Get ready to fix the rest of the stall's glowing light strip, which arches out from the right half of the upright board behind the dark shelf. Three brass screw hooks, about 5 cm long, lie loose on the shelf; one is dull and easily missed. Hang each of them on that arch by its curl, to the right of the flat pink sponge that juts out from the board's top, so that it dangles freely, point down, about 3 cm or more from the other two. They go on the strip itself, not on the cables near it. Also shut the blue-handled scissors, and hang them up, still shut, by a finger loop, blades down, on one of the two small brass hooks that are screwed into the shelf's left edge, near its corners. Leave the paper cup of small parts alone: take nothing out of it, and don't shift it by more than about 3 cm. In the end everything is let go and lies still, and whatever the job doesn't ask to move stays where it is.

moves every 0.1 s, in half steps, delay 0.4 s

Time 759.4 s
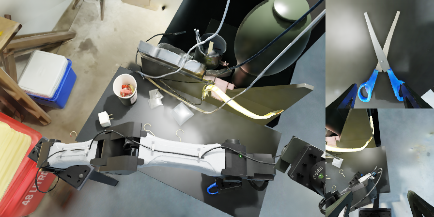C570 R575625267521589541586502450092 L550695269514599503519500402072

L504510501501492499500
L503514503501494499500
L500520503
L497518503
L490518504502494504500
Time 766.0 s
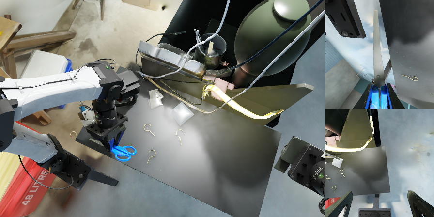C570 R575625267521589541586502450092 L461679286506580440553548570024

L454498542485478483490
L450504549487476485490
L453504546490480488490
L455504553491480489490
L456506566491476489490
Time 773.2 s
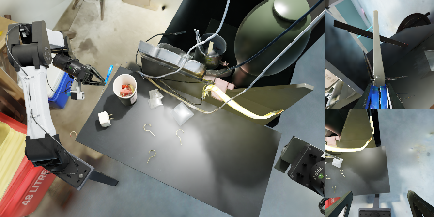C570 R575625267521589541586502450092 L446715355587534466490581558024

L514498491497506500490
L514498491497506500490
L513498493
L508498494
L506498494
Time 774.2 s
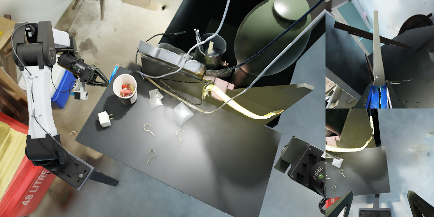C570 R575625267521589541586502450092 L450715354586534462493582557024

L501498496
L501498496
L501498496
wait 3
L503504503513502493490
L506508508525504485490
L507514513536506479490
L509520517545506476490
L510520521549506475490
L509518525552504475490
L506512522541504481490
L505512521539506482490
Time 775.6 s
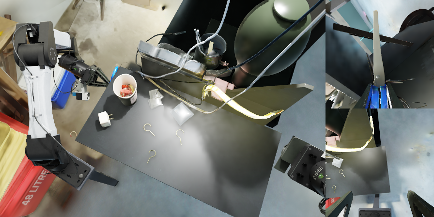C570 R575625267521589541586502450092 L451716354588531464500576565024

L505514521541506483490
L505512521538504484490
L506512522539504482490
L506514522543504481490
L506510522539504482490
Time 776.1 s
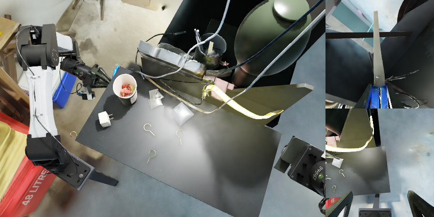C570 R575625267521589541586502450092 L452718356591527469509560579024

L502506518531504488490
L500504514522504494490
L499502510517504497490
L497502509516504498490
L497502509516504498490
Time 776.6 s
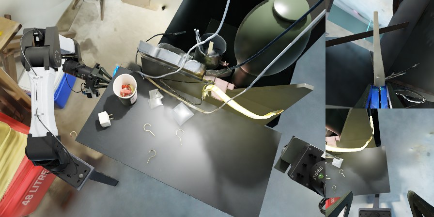C570 R575625267521589541586502450092 L454720358593523472515545588024

L497502509514504500490
L497502506511502500490
L497502503508502500490
L496502502
L496502502
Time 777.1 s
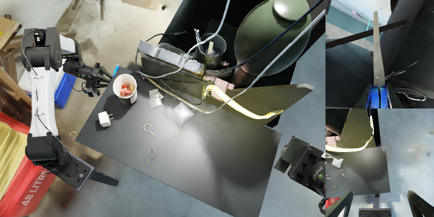C570 R575625267521589541586502450092 L454720359593523473516541590024

L497502500
hold
L497502497
L497502497499502501532
L497502497499502501532
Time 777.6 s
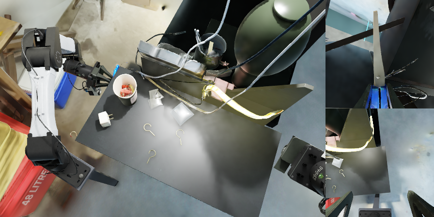C570 R575625267521589541586502450092 L454721360594523473517538591024

L499500499497500500519
hold
hold
hold
L480494509499498504500
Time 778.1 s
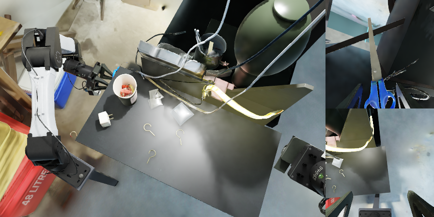C570 R575625267521589541586502450092 L454721359593524472518537591055

L458490515500498508500
L437478520503498514500
L424466522506498517500
L426440523509500520500
L429414531513502521500
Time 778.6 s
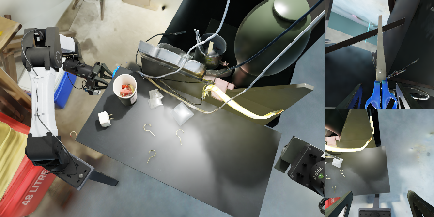C570 R575625267521589541586502450092 L453720360593525471518537591055

L450426530515502517500
L469452521512500511500
L485478507504500507500
L492484503
L493484504
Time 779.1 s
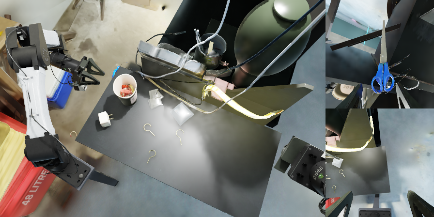C570 R575625267521589541586502450092 L440712363590534473514536592055

L492482506
L493482507
L494486506
L496492502
hold
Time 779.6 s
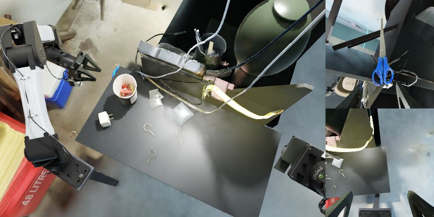C570 R575625267521589541586502450092 L439711364589536473514536592055

hold
L501502496
L503502497
hold
hold
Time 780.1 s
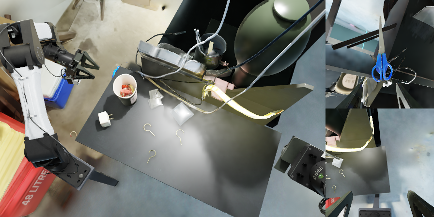C570 R575625267521589541586502450092 L438709365589537474513535593055

hold
R480522503494490500500
R461546509489482500500
R449560510484476499500
R445556508484474496500
R444552510484474493500
R444550513486474492500
R445552514484476493484
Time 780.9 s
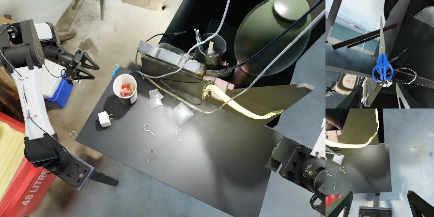C570 R570632269515591537590503457092 L438709364589537474513535593055

R448554514484478493484
R448552514486478495492
R449556515484478496486
R450560518482478496486
R450564521482480496493
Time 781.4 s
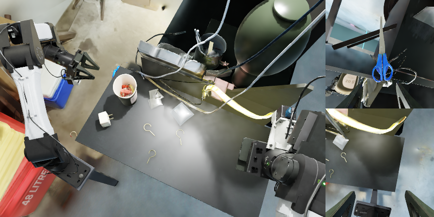C570 R557643273509595530597497478077 L438710364589537474513535593055

R450566521480480495486
R448564520482480496486
R451564520482478496494
R451566520482478496493
R450566521480478495493
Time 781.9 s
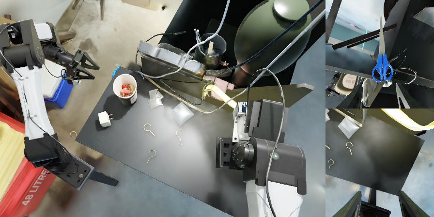C570 R544655277506598521600495497056 L438710364589537474513535593055

R450566521480476495500
R451566522482476496500
R452566524482476496500
R452564524482474496500
R453564529483472498500
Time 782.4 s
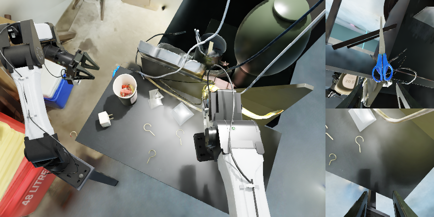C570 R532667282504599510599495516043 L438710364589537474513535593055

R453558538486470498500
R453550544490472499500
R466530536494478500500
R474524533497482500500
R478522534499482501500
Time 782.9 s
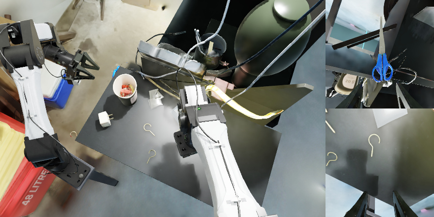C570 R523682286505600495595497532043 L438710364589537474513535593055

R477526536497482500500
R480526530496484502500
R485514524499488501500
R489510523501488501500
R489508526501490501500
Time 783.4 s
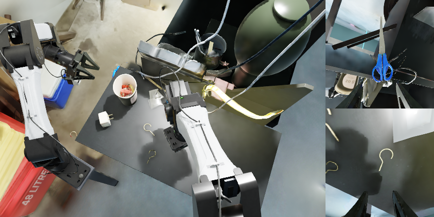C570 R518690290507599489590499543043 L438710364589537474513535593055

R491512527501490501500
R491512524499490501500
R492512523499490501500
R491512524499490501500
R492508520500490500500
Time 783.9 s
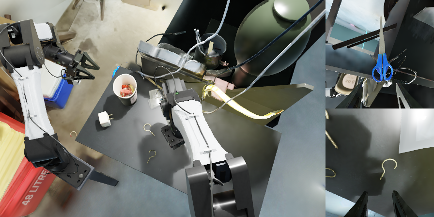C570 R517694293507599487588500547043 L438710364589537474513535593055

R493504516501492501500
R495500514503494500500
R493498513
R495498511
R493498513
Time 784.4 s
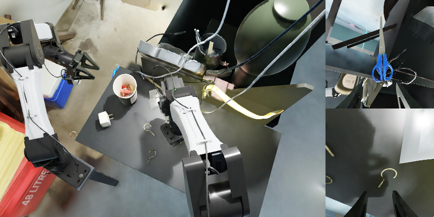C570 R516696295508599485586501550043 L438709364589537474513535593055

R496500510
R497502506
hold
hold
hold
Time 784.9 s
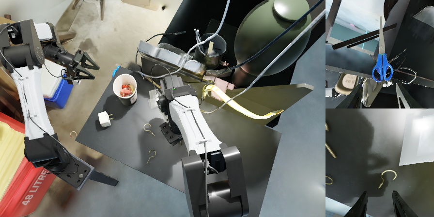C570 R515696296507599486586501552043 L438709364589537474513535593055

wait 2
R506506508
R510512515500504500500
R513516518
R513514518
R514508514
R513510510
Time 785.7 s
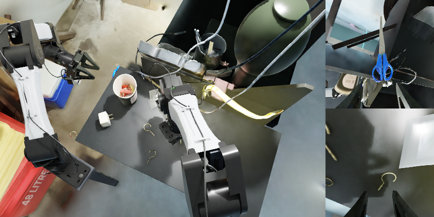C570 R515697297507599486585501553043 L438709364589537474513535593055

R510512507
R510518504
R511520500
R511516497
R513512493
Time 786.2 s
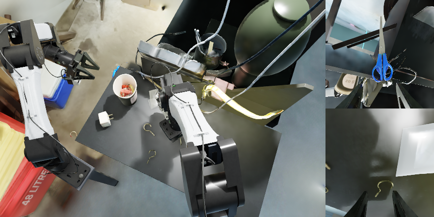C570 R515699299507599487585501552043 L438709364589537474513535593055

R514510491
R514510491
R512510490
R512510490
R511510488
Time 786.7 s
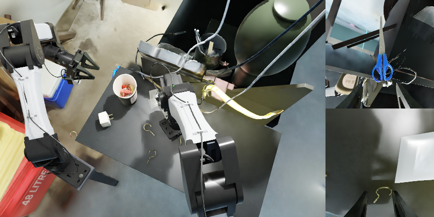C570 R515700301507599488585501552043 L438709364589537474513535593055

R508508488
R504506490
R501504493
R501506493497502500492
R501506493497502500492
R501506493497502500484
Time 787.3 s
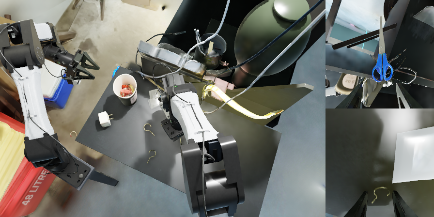C570 R516701300507599487586501551043 L438709364589537474513535593055

R501506493497500500487
R501506493497500500494
R501506493
R501506493
R501506493
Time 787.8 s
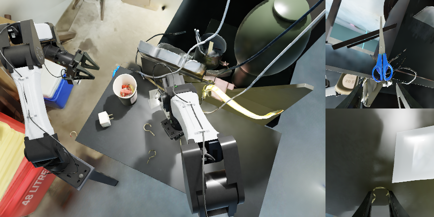C570 R517701300507599487586500551027 L438709364589537474513535593055

R501506493497500500506
R501506493
R501506493
R501506493
R501506493
R500506494
R501506493
R501506493
R504484496510494501500
R507464496521488504500
R514448494534480505500
R517434497540476505500
R520422502545474505500
R520420505548472504500
R523426502548472504500
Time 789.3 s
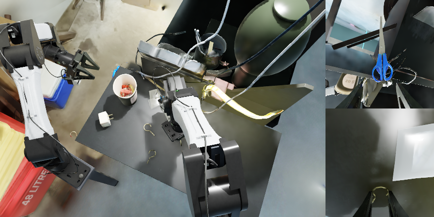C570 R518701299506600495584498555027 L438709364589537474513535593055

R523430499547472503500
R521432498545470505500
R517432497545468505500
R515434495544468506500
R514436494545466507500
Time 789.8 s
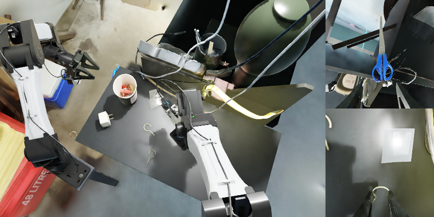C570 R523690299502596526575481563027 L438709364589537474513535593055

R511436494545466507500
R510438493545464507500
R507436493545464507500
R506438494548462507500
R504438493548460507500
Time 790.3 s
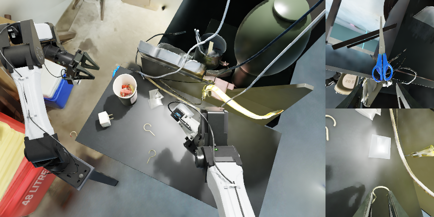C570 R531681298494585553566464565027 L438709364589537474513535593055

R503438491548460507500
R501436493548460507500
R498434493551458507500
R500436492551458507500
R497436489551458507500
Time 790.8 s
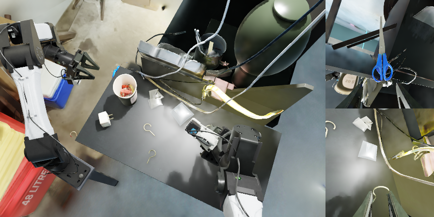C570 R538673297482566573558447562027 L438709364589537474513535593055

R497440489550456509500
R498448487547456509500
R501454490546456510500
R503454491546458510500
R500470500534462510500
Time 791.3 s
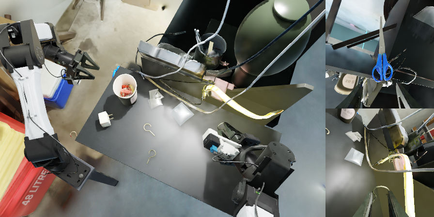C570 R545663297469539586549429550027 L438709364589537474513535593055

R494484506522470512500
R495488511513476512500
R498484514506484511500
R500482517502488510500
R505474521504492504500
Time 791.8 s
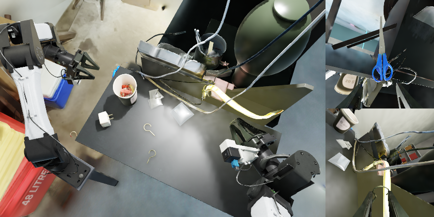C570 R551659299452515587541416537027 L438709364589537474513535593055

R508474524506494500500
R506476522506494500500
R508476524506494500500
R505476521506494500500
R502474518504494498500
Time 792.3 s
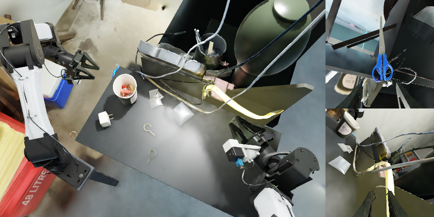C570 R552661301448512585544418538027 L438709364589537474513535593055

R498472514504494498500
R496472513504494498500
R495472511506494497500
R496472510506494497500
R496476507504496498500
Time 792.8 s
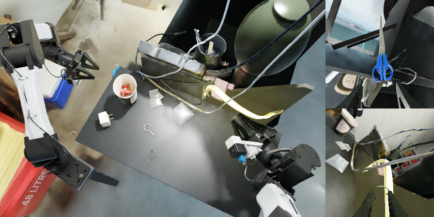C570 R553661303448512585544419538027 L438709364589537474513535593055

R496482504
R496486502
R497488500
R499490499
R500494500
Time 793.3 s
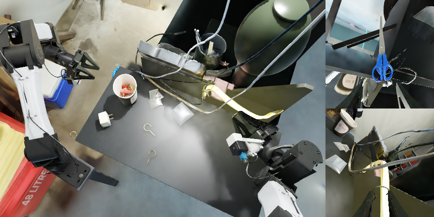C570 R553660304447511584543418538027 L438709364589537474513535593055

hold
hold
hold
R504504507
R506506514
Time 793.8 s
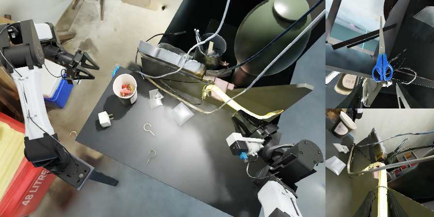C570 R553658304446510584543418537027 L438709364589537474513535593055

R508512518
R509522522
R512530522
R513530524
R513530524
R512530522
R513528518496504502500
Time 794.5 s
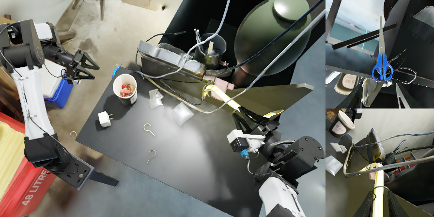C570 R553658307445509583541417537027 L438709364589537474513535593055

R513526518496506502500
R513528518497506500500
R513528518496506502500
R510528512494504503500
R509522505496504502500
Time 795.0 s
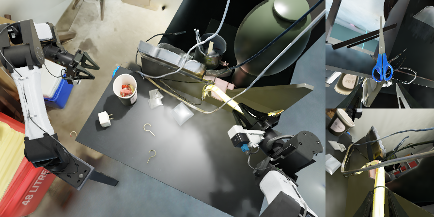C570 R554659310444509583541417537027 L438709364589537474513535593055

R507522504
R507522504496504502500
R507522504496504502500
R507522504496504502500
R507522504
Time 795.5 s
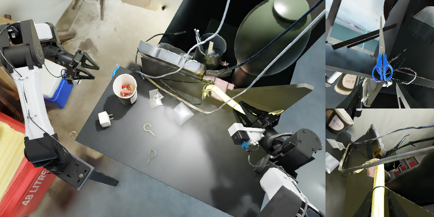C570 R555660312445509583541417537027 L438709364589537474513535593055

R507518504
R506510503
R504506501
R501504501
hold
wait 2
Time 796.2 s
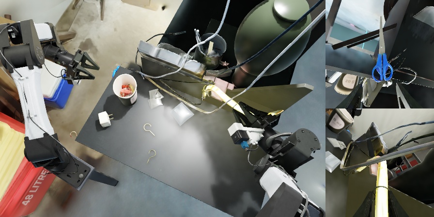C570 R555662312445510583542418538027 L438709364589537474513535593055

R500502500500502500516
R500502500500502500516
R499502499499500501509
R496504496
R496502496
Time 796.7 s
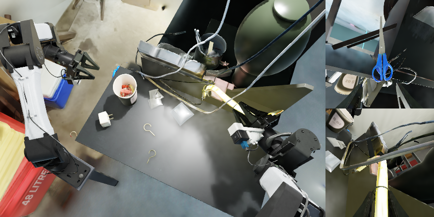C570 R555662312446510584542417537034 L438709364589537474513535593055

R496502496
R496502496
R496502496
R496502496
R496502496
R496502496
R497502497
R497502497
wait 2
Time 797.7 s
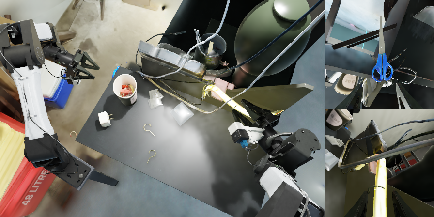C570 R556662313447510584542417537042 L438709364589537474513535593055

hold
hold
R491480472
R483458445
R464460436493502487500
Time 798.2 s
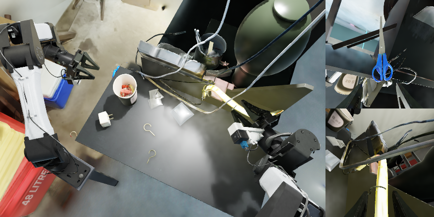C570 R555663312446510584542418537042 L438709364589537474513535593055

R455470443487504473500
R445492465483504457500
R446508484483506448500
R448518500480508445500
R455524507475512448500
R456530511471514453500
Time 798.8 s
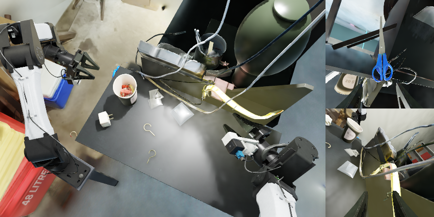C570 R545662300445525580547430554043 L438709364589537474513535593055

R462526516469516454500
R467518526471520455500
R470504535473522455500
R470502540474522458500
R468510542471524461500
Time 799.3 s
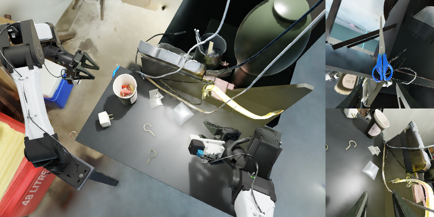C570 R527672296452557566528438574043 L438709364589537474513535593055

R467514543469524463500
R464512543471524464500
R462510549474522464500
R457510551475522465500
R455514551477520467500
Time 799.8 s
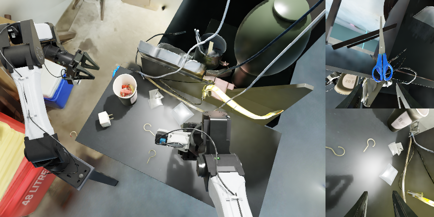C570 R514679296468581549517454587043 L438709364589537474513535593055

R450514552477518469500
R452514551480518472500
R455512551484516476500
R463508545491512480500
R470506543495510485500
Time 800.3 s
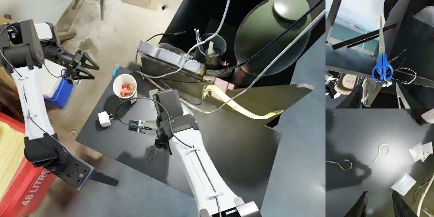C570 R501688299493598518515483597043 L438709364589537474513535593055

R475504537495508487500
R480504536498506490500
R481502532500504492500
R487496529504502493500
R487496529504500496500
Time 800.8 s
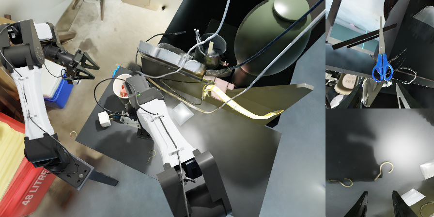C570 R493693302507600501520497598043 L438709364589537474513535593055

R488498527503500494500
R486502526500500494500
R485506524498500493500
R488502524503500494500
R491498524506500497500
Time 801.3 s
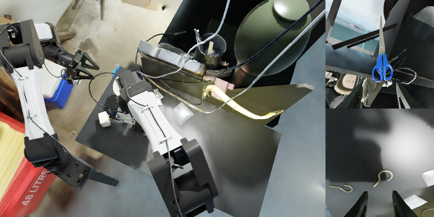C570 R491695304510599496523501597043 L438709364589537474513535593055

R495492523508498497500
R495490523508498497500
R496492521507498498500
R496492521507498498500
R498494517507498498500
